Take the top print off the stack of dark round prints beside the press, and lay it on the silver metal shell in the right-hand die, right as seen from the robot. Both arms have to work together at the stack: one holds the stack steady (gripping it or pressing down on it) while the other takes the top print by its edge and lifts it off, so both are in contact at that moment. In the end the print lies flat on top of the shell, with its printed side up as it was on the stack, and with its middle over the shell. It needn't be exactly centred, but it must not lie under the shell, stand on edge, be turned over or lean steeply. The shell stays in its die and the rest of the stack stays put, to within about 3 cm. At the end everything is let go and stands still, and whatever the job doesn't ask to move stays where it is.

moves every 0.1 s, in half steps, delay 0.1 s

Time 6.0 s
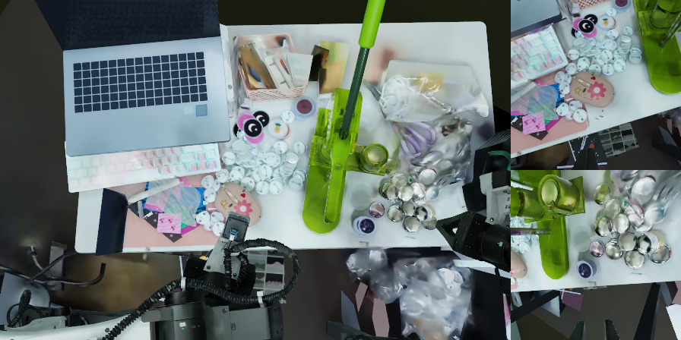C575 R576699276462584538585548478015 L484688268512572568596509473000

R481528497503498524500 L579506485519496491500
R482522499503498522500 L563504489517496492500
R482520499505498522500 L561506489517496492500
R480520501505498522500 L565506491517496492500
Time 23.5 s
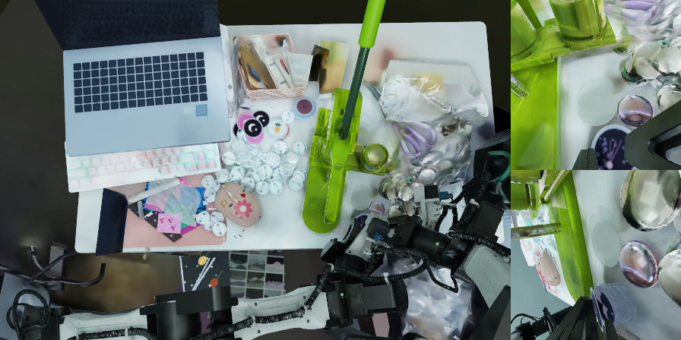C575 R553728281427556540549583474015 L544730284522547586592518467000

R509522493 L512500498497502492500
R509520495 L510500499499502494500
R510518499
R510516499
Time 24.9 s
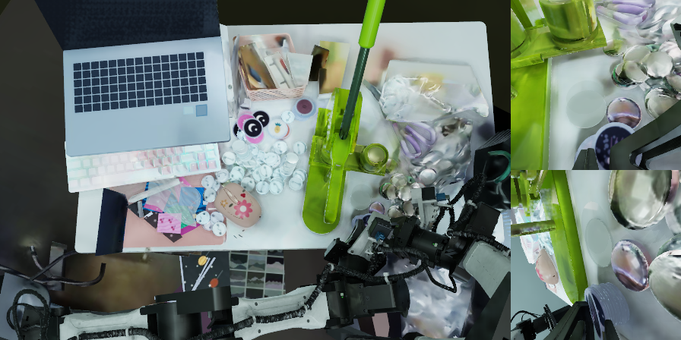C575 R553730280426554539547584474015 L547730284525547585593513465000

R506512497 L496502501
R506512497 L496502501
R506512497 L496502501
R506512497 L496502501
R508512497
R508512497
R508512497
R506512497
R506508497
R506504497
R506500499
R506494501
R506492503
R507490505
R507488505
R507488507
R507488505
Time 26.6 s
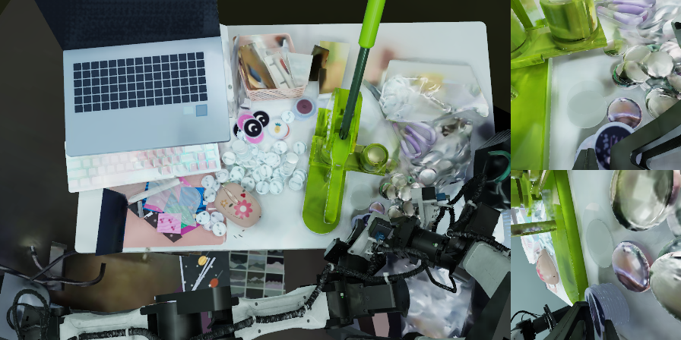C575 R553730280425553540547585475015 L547730284525547585593513465000

R505488505
R507488505
R507490505
R505492505
R505494503
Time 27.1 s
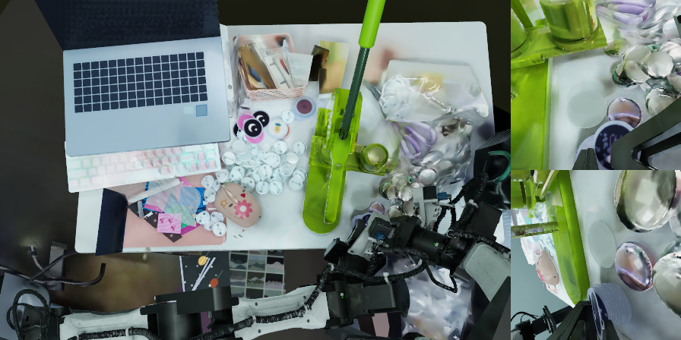C575 R553729281426554540548584475015 L547730284525547585593513465000

R502496502
hold
hold
hold
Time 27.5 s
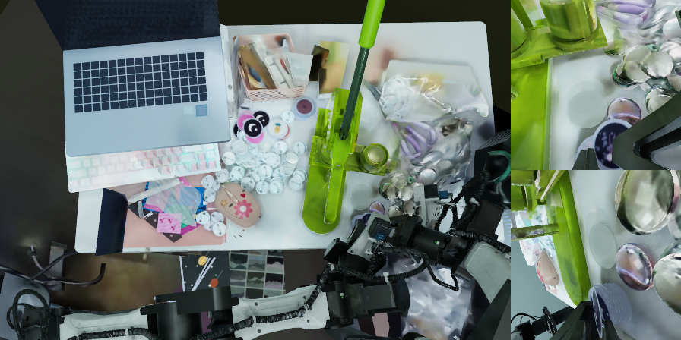C575 R554729281427556540549583473015 L547730284525547585593513465000

hold
hold
R500500502502500500486
R502502502502500500486
hold
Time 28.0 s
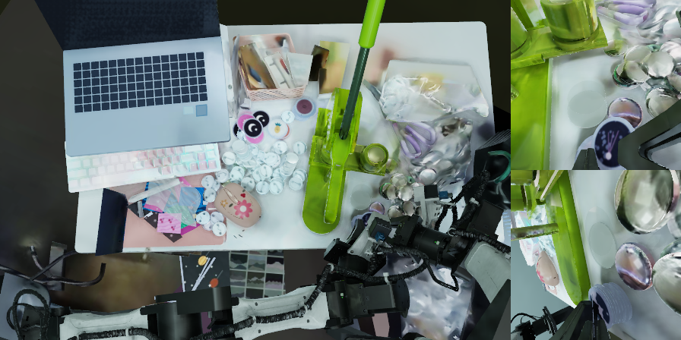C575 R554729281427556540549583473003 L547730284525546585593514465000

hold
R506498497
R509490495
R515476494
R520462495500496500500
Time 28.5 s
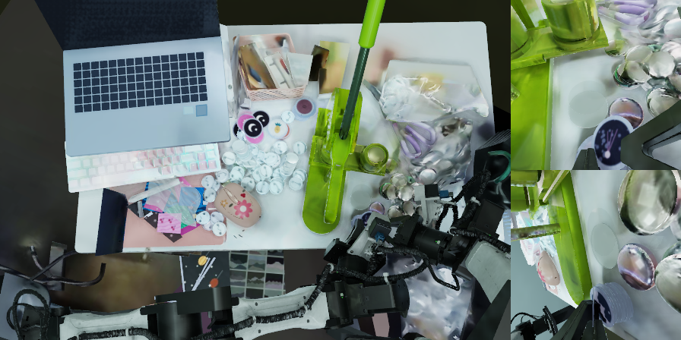C575 R554728281427556539549583473001 L546730284525546585593514465000

R527440502
R529428504500494502500
R520440497498494502500
R515442506496494503500
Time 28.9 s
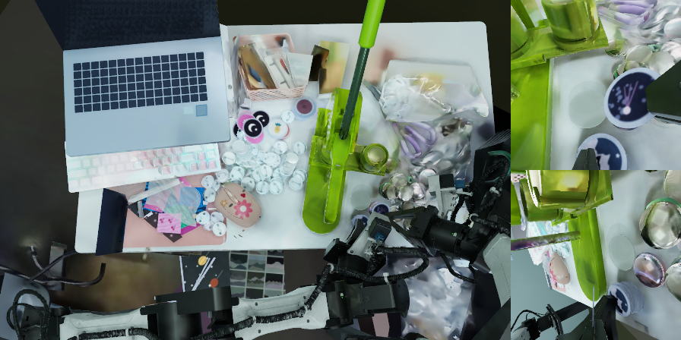C575 R559719284427556540551583476001 L546730284525546585593514465000

R510442515493492505500
R510452517495494505500
R501464534495494505500 L502494500504500497500
R488482542489494508500 L502486500508500497500
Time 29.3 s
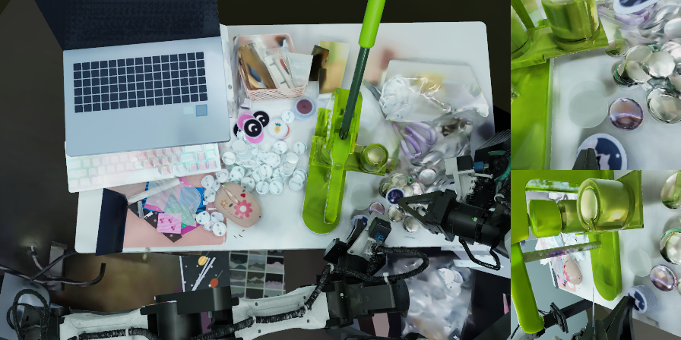C575 R562708290427556540553583480001 L546730284525546585593514465000

R485492540487494508500 L500486498510500497500
R481498555489496508500 L500474498519500493500
R478506562489498508500 L502460500529500490500
R477512556489500508500 L502456500527500490500
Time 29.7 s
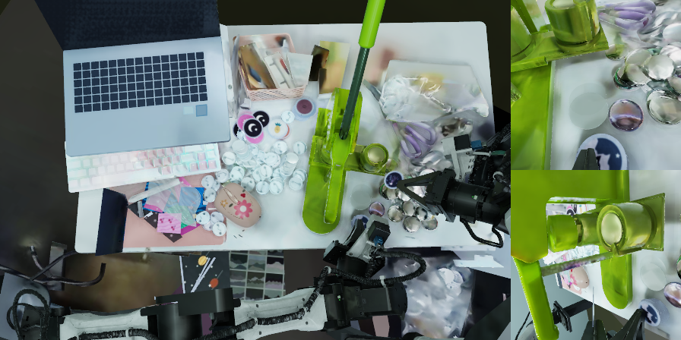C575 R560705297425556536553583481001 L546730284526541588593514466000

R481524565495500505500 L502440500531500490500
R484534573497500505500 L504422499537500487500
R489534566 L504420501533500487500
R495538553 L504402501528498484500
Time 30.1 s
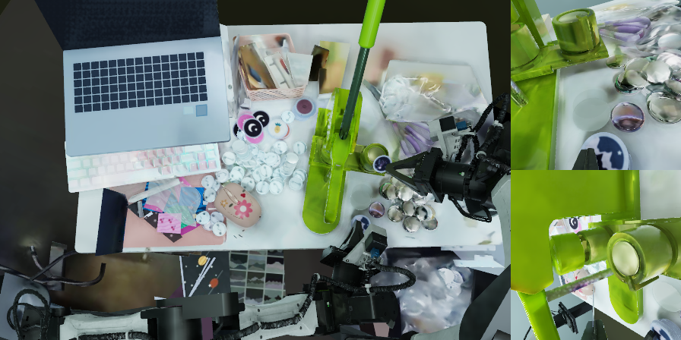C575 R556706306424556532552583478001 L545730283528529592592519466000

R501536536 L506386501526496480500
R504530528 L503374492519500477500
R501524520 L501366482515504474500
R500516516 L503362479510504470500
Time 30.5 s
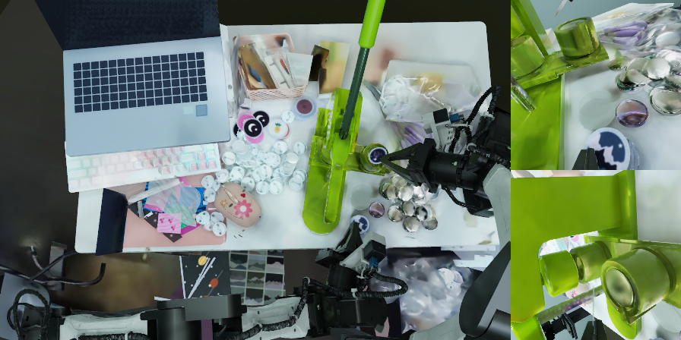C575 R556710310424556532551583477001 L543729282530523593589528465000

R500514514 L511360478507506465500
R500514512 L513368480507506461500
R500516512 L512382482505506463500
R499512510 L514390482503508465500
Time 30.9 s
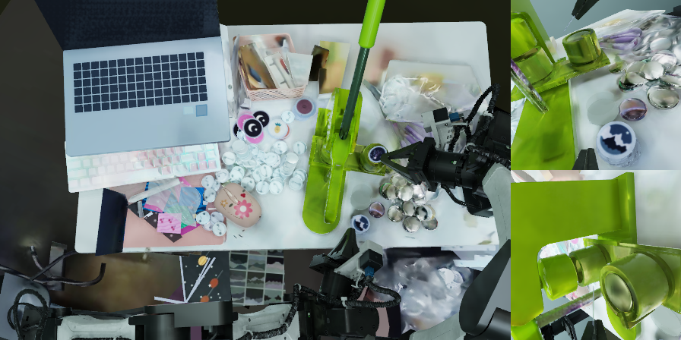C575 R556711311424556532551583478001 L541725278533521592588529462000

R499506506 L516392482503508465500
R499500504 L518388481501508464500
L518384481501508462500
L520386485501506462500
